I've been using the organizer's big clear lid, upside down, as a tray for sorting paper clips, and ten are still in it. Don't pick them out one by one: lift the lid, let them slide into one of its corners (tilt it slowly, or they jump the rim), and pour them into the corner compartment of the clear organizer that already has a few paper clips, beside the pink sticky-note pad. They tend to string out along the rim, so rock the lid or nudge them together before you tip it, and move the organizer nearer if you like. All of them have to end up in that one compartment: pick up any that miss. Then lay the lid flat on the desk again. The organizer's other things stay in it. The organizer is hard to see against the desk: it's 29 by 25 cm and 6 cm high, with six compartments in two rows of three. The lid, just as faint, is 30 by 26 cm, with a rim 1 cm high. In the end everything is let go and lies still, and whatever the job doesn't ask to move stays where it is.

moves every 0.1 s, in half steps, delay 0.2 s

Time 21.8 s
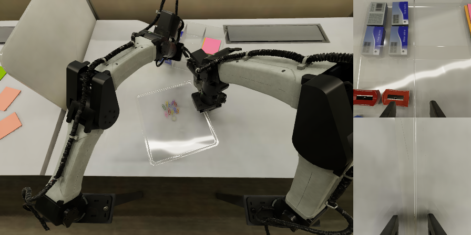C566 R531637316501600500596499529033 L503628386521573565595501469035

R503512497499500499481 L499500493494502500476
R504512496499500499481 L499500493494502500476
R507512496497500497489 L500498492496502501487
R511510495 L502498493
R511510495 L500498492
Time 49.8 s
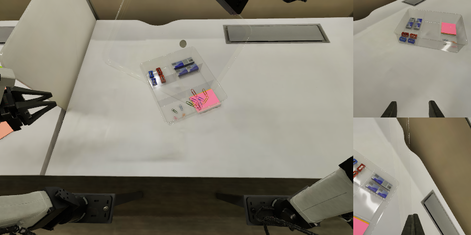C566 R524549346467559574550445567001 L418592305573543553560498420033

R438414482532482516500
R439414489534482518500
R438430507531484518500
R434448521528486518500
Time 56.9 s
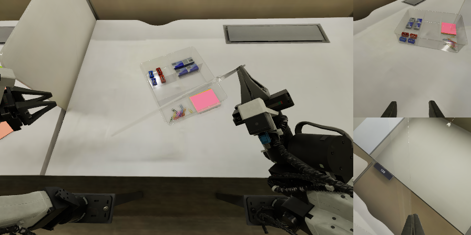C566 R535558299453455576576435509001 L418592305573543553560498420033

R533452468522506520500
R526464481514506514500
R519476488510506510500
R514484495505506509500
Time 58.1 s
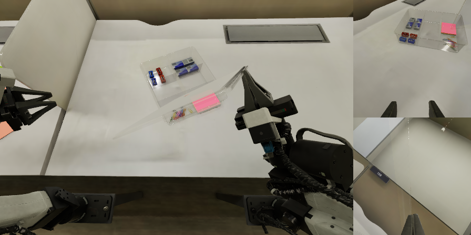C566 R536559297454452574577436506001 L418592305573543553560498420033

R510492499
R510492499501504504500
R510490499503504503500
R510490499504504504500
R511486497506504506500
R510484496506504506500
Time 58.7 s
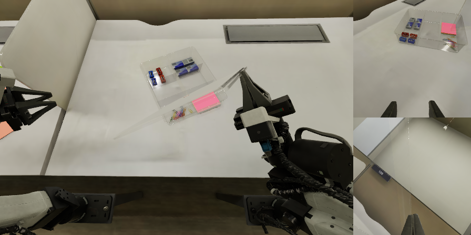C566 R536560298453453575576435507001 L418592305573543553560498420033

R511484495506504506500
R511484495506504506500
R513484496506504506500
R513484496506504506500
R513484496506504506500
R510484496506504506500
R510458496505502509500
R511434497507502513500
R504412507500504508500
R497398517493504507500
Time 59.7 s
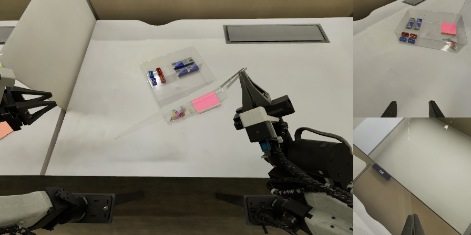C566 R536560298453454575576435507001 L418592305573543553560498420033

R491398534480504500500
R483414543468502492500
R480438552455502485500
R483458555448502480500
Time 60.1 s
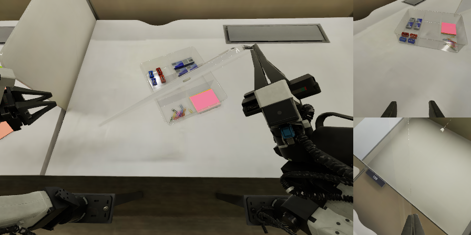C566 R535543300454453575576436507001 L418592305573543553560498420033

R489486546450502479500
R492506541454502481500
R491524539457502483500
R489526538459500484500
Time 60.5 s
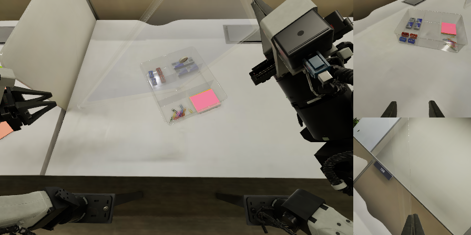C566 R532533306450475583569430520001 L418592305573543553560498420033

R504510533459502486500
R518492530459504489500
R539498529456508492500
R555516528453512495500
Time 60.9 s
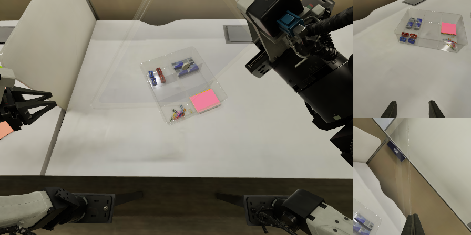C566 R531538312450497587562428533001 L418592305573543553560498420033

R565544524453514495500
R566556523456514498500
R560550517463512502500
R559538515467512504500
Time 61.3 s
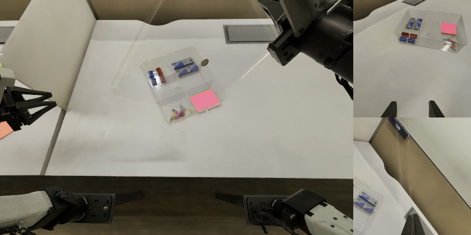C566 R541541317459518589561432542001 L418592305573543553560498420033

R559528515472514505500
R556520515474514505500
R558522517474514505500
R559526518474514505500
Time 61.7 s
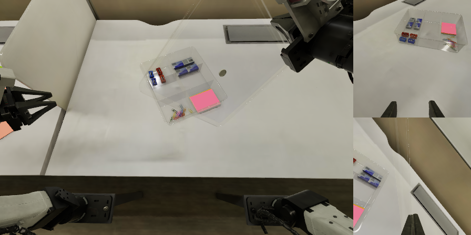C566 R553551320469537588563439548001 L418592305573543553560498420033

R559526518474514505500
R560528517476512504500
R560528517474512502500
R558526517477510500500
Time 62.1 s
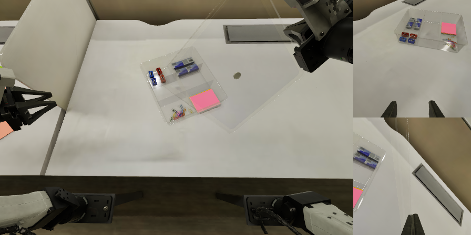C566 R565559323479551583567446550001 L418592305573543553560498420033

R558528517476510498500
R559530515476510498500
R559528515476512498500
R562530515476512498500
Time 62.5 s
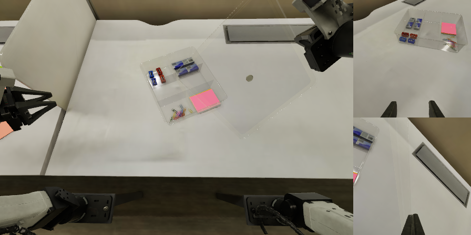C566 R576566326488564576572453551001 L418592305573543553560498420033

R565532513475514497500
R569534514475514497500
R572536511473516495500
R576540510472518494500
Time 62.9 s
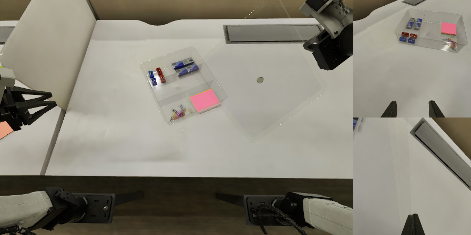C566 R587573328495574567576459551001 L418592305573543553560498420033

R575540506472518494500
R575546503470520495500
R574552499469520499500
R567552497470518501500
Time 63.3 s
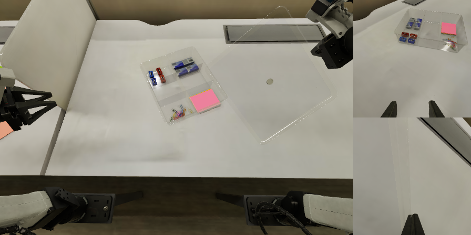C566 R598580330502583556580466549001 L418592305573543553560498420033

R564558491470520504500
R561562489470520506500
R557560487472522508500
R557564487470524509500
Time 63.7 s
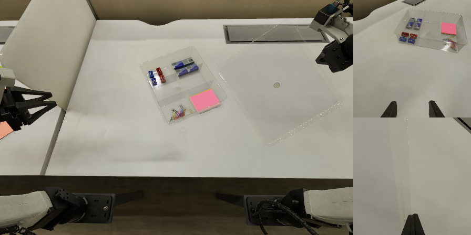C566 R610591330505591541586475545001 L418592305573543553560498420033

R557566484471526511500
R553564483471526511500
R554568479470526512500
R553568477469526513500
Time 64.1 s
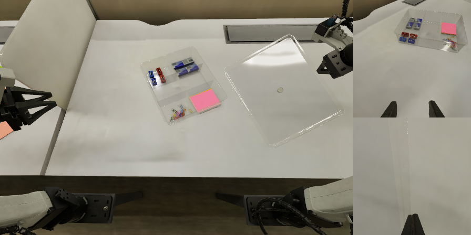C566 R617600329505595530590483540001 L418592305573543553560498420033

R547564477470524512500
R547568471467526512500
R547570469466526513500
R540562470467524512500
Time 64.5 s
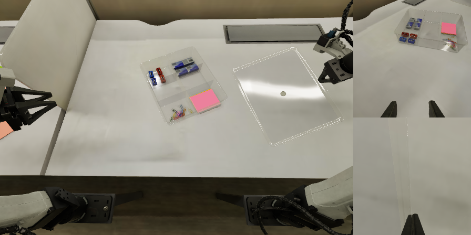C566 R626611328502598518595492531001 L418592305573543553560498420033

R539566465466524513500
R533566463464522515500
R526562467467518512500
R519560465471516511500
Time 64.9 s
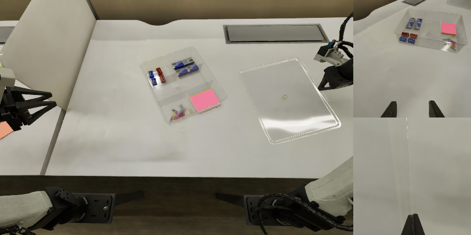C566 R634621327498600506598500522001 L418592305573543553560498420033

R509556475479512507500
R507552487489508503500
R506554492490506501500
R504560490492506500500
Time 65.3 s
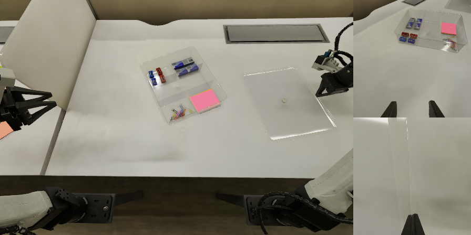C566 R637629325495600499599505516001 L418592305573543553560498420033

R500560486489504503500
R498558483487504504500
R497546486489504503500
R496538484489504503500
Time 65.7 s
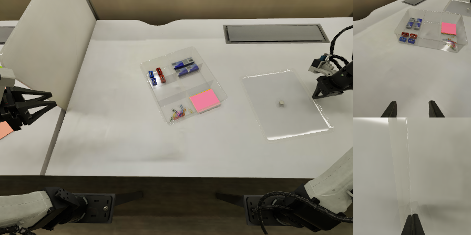C566 R638635326496600499599504515001 L418592305573543553560498420033

R502526496494502500500
R505518509500500497500
R504518507499500499530
R501518501496500498530
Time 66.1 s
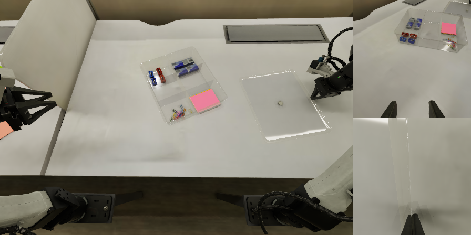C566 R639636327497600500599502515001 L418592305573543553560498420033

R502518496494500500521
R502518493494502500500
R502518493493502501500
R500518492493502501500
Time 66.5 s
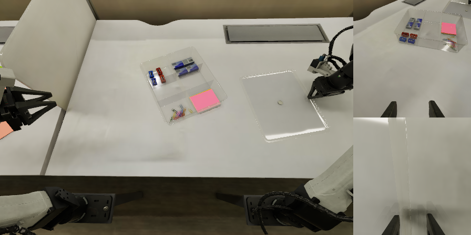C566 R640636328498600502599501515030 L418592305573543553560498420033

R489494474486502505500
R481472460479500509500
R481454460480502508500
R485444467484502507500
R482434464486502505500
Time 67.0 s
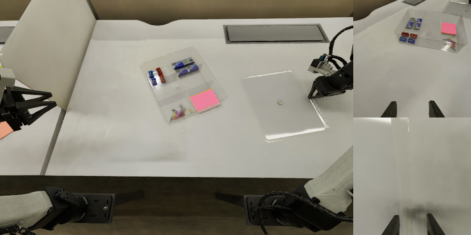C566 R639633327497600500599503515030 L418592305573543553560498420033

R481418460489502503500
R469408438487502504500
R457398417486502505500
R450400407487502504500
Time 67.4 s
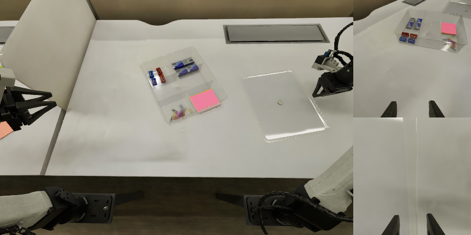C566 R637627324495600497599505515030 L418592305573543553560498420033

R446414400486500505500
R455440416486500505500
R465458431486500505500
R481480460491502503500
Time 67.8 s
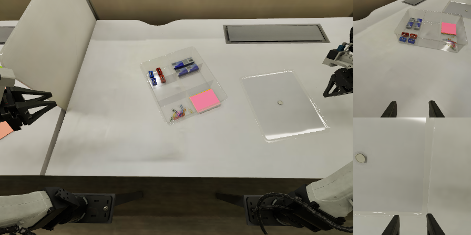C566 R632614316496600497599505515030 L418592305573543553560498420033

R491490476493502501500
R497494489496502498500
R502494496500500497500
R506494500
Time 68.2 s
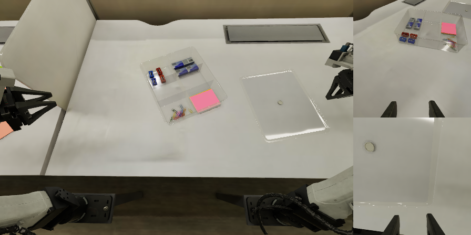C566 R630611313495600496599506515030 L418592305573543553560498420033

R508496506503502494500
R510496507503500494500
R508496509503500494500
R508496503
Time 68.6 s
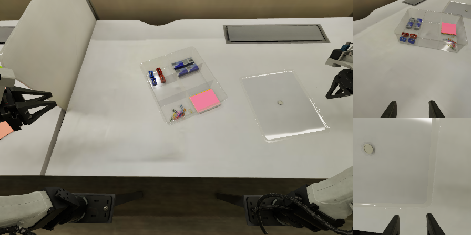C566 R631611314496600498599504515030 L418592305573543553560498420033

R506496500
R504496499
R503496497
R503496497
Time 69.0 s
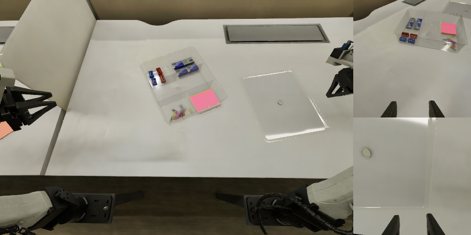C566 R632611315497600500599503515030 L418592305573543553560498420033

R503496497
R502496496
R503496497
R502496496
R502496496
R500496497
R502496496
R502496496
R502496496
R502496496
R502496496
R500496497
R500496497
R500496497
R500496497
R500496497
R500496497
hold
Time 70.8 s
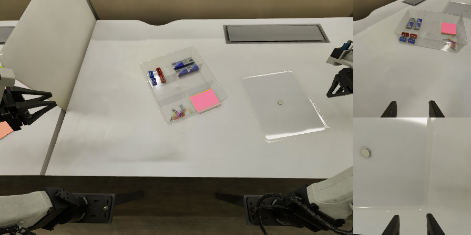C566 R632611315498600499599502515030 L418592305573543553560498420033

done
